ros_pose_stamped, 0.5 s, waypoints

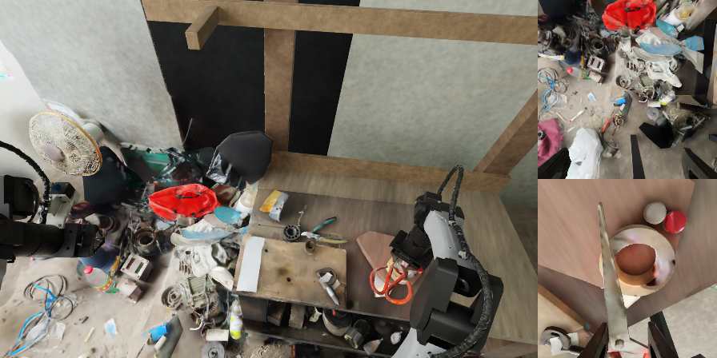R 318 -444 97, -1 1 -100, -70 -72 0, 35. L 277 354 310, 48 0 -88, -1 -100 0, 93. Camera -41 -60 874, 66 -1 -75, -1 -100 0
right_pose: {position: {x: 0.3184, y: -0.4442, z: 0.0967}, orientation: {x: -0.927, y: 0.375, z: 0.008, w: 0.001}}
right_gripper: {position: 0.0345}
left_pose: {position: {x: 0.2765, y: 0.3543, z: 0.3104}, orientation: {x: 0.969, y: -0.003, z: 0.247, w: 0.000}}
left_gripper: {position: 0.0932}

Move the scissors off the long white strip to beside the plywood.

right_pose: {position: {x: 0.2999, y: -0.6211, z: 0.0925}, orientation: {x: -0.893, y: 0.449, z: 0.000, w: 0.000}}
right_gripper: {position: 0.0000}
